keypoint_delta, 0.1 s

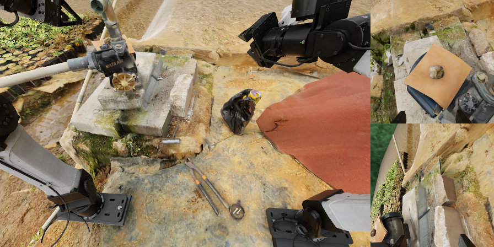R 163 208 451, -32 39 86, 59 80 -14, 51. L -321 139 494, 32 62 72, 89 6 -45, 52. Camera 537, -4 77 63, 100 5 0

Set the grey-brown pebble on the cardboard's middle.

R500500500497497500502504499 L496500494506496500498497503
